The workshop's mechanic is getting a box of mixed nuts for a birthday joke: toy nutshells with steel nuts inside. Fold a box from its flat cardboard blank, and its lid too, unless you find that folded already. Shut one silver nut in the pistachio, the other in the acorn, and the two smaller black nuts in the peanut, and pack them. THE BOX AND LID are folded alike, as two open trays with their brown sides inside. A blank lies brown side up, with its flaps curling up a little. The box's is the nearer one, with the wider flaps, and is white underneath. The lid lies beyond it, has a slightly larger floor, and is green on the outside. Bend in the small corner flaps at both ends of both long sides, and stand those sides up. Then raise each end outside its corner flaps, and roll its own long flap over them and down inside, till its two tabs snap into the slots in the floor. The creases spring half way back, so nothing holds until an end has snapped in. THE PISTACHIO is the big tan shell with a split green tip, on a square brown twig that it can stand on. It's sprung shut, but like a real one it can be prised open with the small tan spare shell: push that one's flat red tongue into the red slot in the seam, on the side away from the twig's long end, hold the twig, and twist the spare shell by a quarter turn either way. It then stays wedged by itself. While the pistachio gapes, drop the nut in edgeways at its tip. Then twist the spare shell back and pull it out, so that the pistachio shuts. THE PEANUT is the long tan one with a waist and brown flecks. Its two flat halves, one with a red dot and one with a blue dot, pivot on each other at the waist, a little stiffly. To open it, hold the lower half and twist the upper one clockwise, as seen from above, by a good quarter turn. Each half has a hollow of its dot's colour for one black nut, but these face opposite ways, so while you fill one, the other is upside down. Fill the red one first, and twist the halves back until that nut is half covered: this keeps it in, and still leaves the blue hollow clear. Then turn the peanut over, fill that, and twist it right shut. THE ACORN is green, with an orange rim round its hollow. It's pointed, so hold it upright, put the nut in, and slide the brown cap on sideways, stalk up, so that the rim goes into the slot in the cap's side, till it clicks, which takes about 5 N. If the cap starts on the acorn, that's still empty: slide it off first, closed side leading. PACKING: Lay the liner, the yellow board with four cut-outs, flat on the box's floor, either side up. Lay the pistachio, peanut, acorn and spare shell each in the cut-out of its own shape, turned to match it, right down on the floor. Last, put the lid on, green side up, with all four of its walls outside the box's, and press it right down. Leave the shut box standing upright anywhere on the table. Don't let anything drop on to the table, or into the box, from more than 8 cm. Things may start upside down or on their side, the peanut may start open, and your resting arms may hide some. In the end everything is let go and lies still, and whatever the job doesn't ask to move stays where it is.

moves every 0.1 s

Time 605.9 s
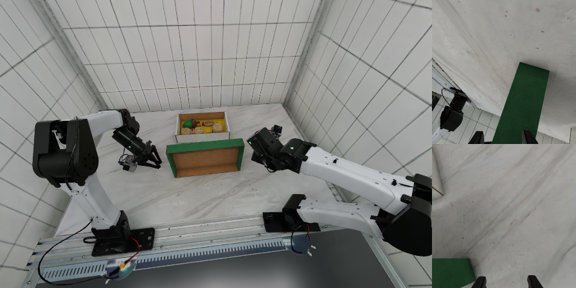C549 R545640353512571569593518466032 L441648345561576480492532594029

R491499501472522528500
R490499500473522527500
R489498500473521527500
R488497500473521526500
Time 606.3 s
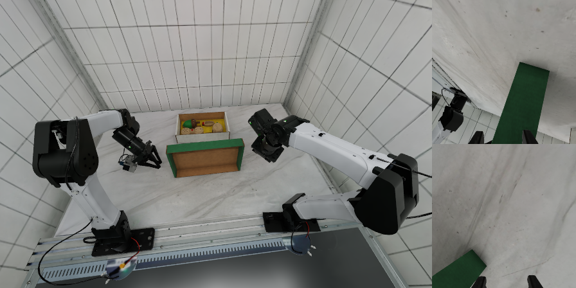C549 R545641355510591540575520437032 L441648345561576480492532594029

R488496501473521526500
R487495501473521526500
R487495501473521525500
R486494501473521525500
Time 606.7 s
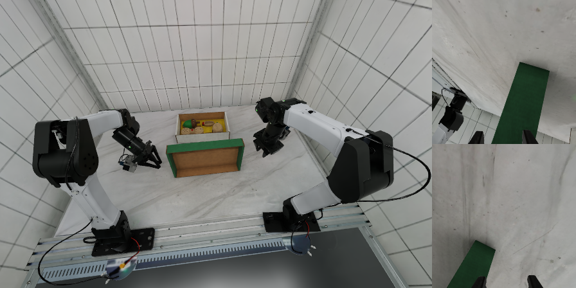C549 R543641358496599510552510415032 L441648345561576480492532594029

R486494501472521525500
R487493501472521524500
R488492501474521524500
R488491501475520523500
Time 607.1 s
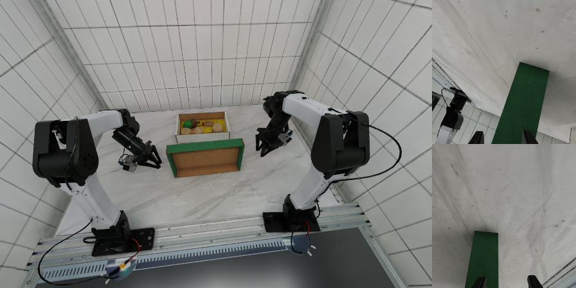C549 R543642360475595483530491405032 L441648345561576480492532594029

R488490501480518524500
R488490503485517524500
R486493502489514521500
R483496502490512517500
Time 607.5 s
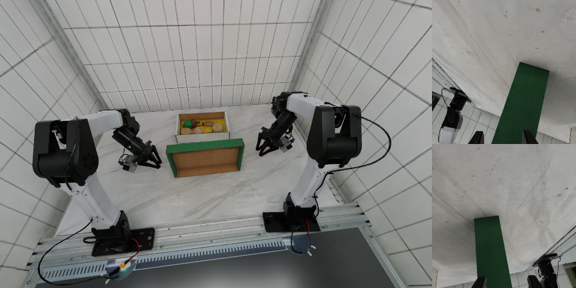C549 R542641362455585473516478404032 L441648345561576480492532594029

R480502500489508512500
R479507499488506508500
R481507499490504505500
R482505499492503503500
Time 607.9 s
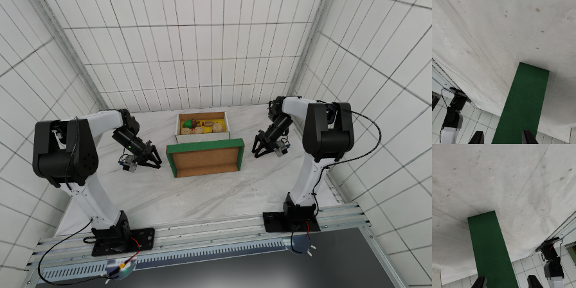C549 R538645362448578466512467406032 L441648345561576480492532594029

R486502501496503503500
R489501502497503503500
R492499503499502503500
R493498502
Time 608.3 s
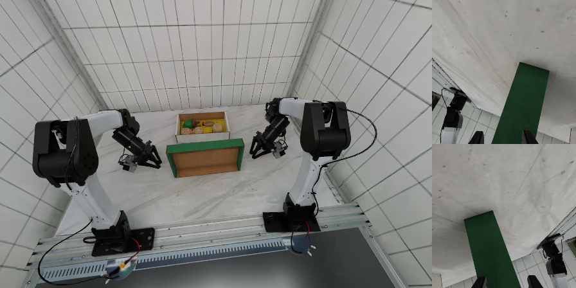C549 R536646362448577463510463408032 L441648345561576480492532594029

R494497502
R495497502
R495497502
R495497502
R495497502
R495497502
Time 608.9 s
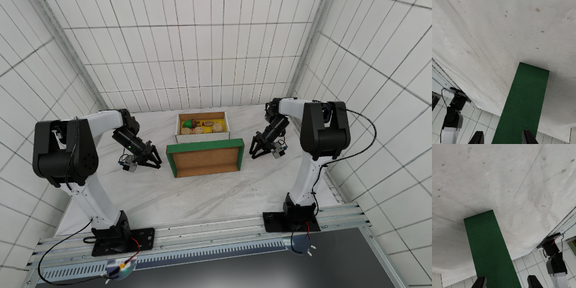C549 R535646362447577464510463408032 L441648345561576480492532594029

R496497502
R497498501
R498498501
R499499501
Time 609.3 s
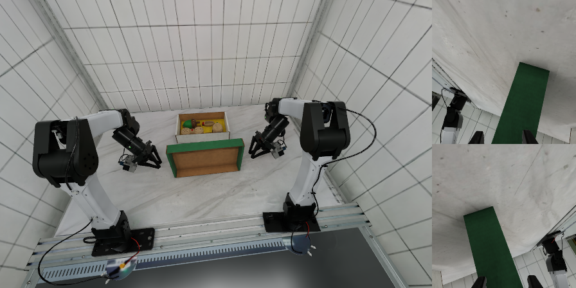C549 R535645362446576464510463408032 L441648345561576480492532594029

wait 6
R500498501
R501498501501500498500
R502497500
R502497501
R502497501
R502497501
R503497501
R503497501
R502497501
R502497501
R503497501
R502497501
R502497501
R502497501
R503497501
R503497501
R502497501
R495499502501499498483 L506501504500500500486
R488500503501498498483 L513503508500500500486
R483502505501498497490 L518504512500499500492
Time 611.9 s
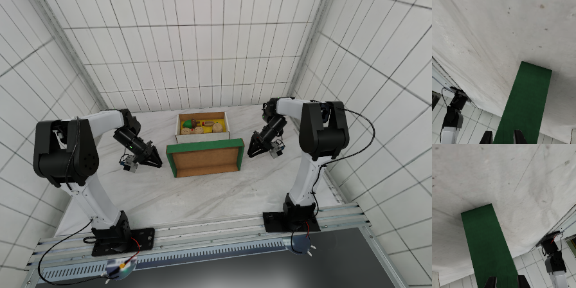C549 R532645362447576463512463408016 L443648344561576479492533594016

R482503507 L520505516
R488504507 L514505517
R490504506 L512506517
R491503505 L511506515
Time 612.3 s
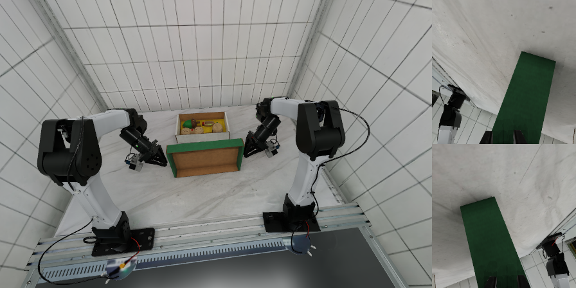C549 R528646362449577462512463408016 L447648346561576479491533594015

R492502505 L509506513
R492501504 L509505513
R491501503 L509505512
R491501503 L509505512
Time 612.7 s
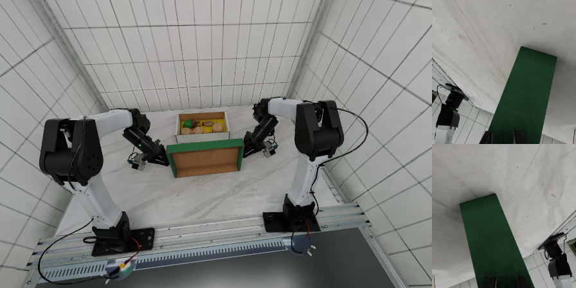C549 R525647362450578463512463408016 L450648347561576479491533594015

R491500503 L510505511
R489500503 L511505512
R488500503 L513505512
R488499503 L512505512503500500500
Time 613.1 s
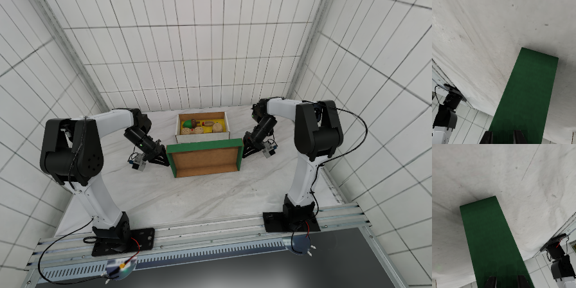C549 R525647362451579463510462408016 L450648347560577478489535593015

R488499503501499503500 L512504512503501499500
R488498503501499504500 L512503513504501498500
R488498503501499504500 L512503513504501497500
R488498503501499505500 L512503513504501496500
